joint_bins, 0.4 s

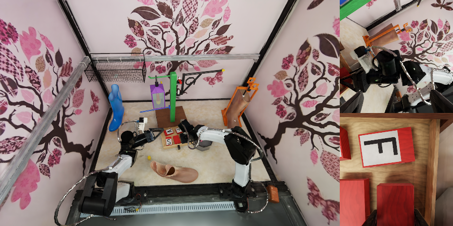R joints 41 111 70 -27 10 27, 339 -48 41, 38 10 -92, 21 -98 -2, 41. L joints -9 70 21 54 57 -68, 276 118 253, 42 -91 5, -43 -15 89, 89. Camera -137 84 911, 64 -3 -77, -4 -100 0

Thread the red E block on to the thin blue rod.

128 131 125 130 128 127 0 128 128 128 128 128 128 254
